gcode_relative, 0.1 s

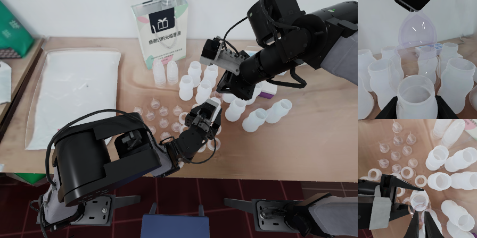R 314 -95 187, 17 46 -87, 93 -36 -1, 9. L 308 -90 78, 86 -51 -7, -51 -86 -1, 49. Camera 53 5 573, 40 2 -92, 3 -100 -1

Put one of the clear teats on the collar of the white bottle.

T1 G91 G1 X0.0 Y0.2 Z0.7 A0.0 B0.0 C0.0 S4.6
T2 G91 G1 X0.0 Y0.0 Z0.0 A0.0 B0.0 C0.0 S7.1
